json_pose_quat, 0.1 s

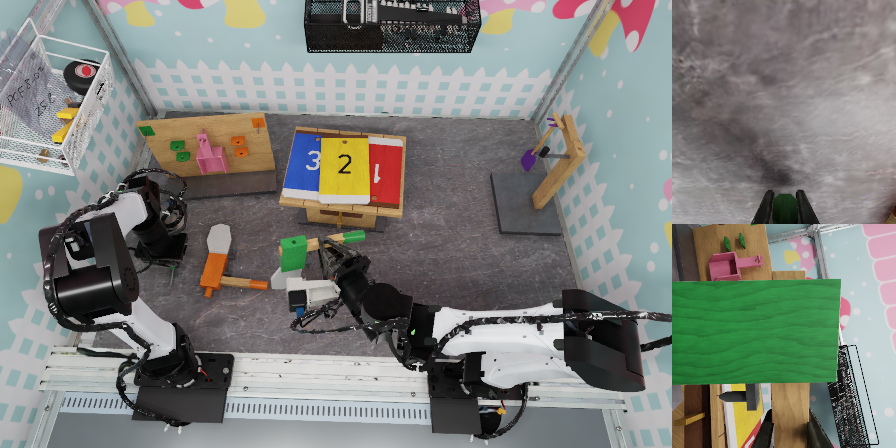R 187 15 255, 83 56 -3, 12 -13 98, 18. L 240 381 23, -6 0 -100, -1 -100 0, 14. Camera -139 -19 922, 48 2 -87, 4 -100 0
{"right": {"position": [0.187, 0.015, 0.255], "rotation": [0.270, 0.390, 0.601, 0.644], "gripper": 0.018}, "left": {"position": [0.240, 0.381, 0.023], "rotation": [0.002, -1.000, 0.004, 0.030], "gripper": 0.014}}

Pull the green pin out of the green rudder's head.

{"right": {"rotation": [0.269, 0.390, 0.600, 0.645], "gripper": 0.000}, "left": {"position": [0.233, 0.382, 0.021], "rotation": [0.002, -0.999, 0.008, 0.043], "gripper": 0.000}}
